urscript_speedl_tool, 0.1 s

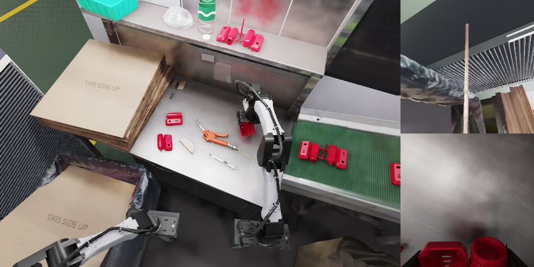R 249 898 598, -1 99 16, 100 0 7, 73. L -700 887 -50, -72 14 68, 21 -89 41, 4. Camera 962, 1 86 51, 100 -2 0

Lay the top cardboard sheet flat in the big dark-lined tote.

speedl(in_tool([0.000, 0.000, 0.000, 0.00, 0.00, 0.00]), a=5) # right
rq_move(88) # right
speedl(in_tool([-0.054, -0.111, 0.024, 0.18, 0.01, -0.15]), a=5) # left
rq_move(255) # left
